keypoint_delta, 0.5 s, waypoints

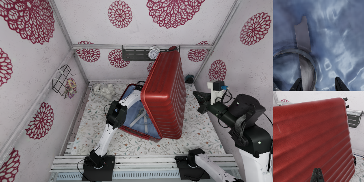R 282 411 339, -45 18 88, 89 0 46, 0. L 127 811 536, 44 89 10, 68 -26 -69, 48. Camera 891, 1 76 65, 100 -1 0

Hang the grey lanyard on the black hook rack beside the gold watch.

R500500500500499500500499500 L508519504499501509504498502
